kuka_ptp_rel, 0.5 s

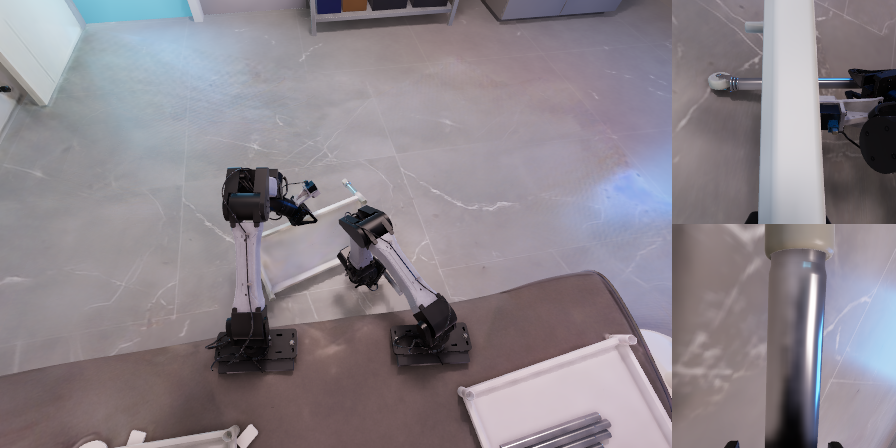R joints 30 170 70 14 46 -13, 329 -170 96, 40 -60 -70, 49 -51 71, 40. L joints -2 146 90 -28 46 55, 441 83 303, 5 -72 -69, -87 -37 32, 24. Camera -200 37 1266, 54 -3 -84, -5 -100 0

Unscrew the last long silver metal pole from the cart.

R: PTP_REL {A1 -0.02, A2 -0.01, A3 0.42, A4 -0.58, A5 -0.21, A6 0.17}
R: GRIP(39.6)
L: GRIP(0.0)
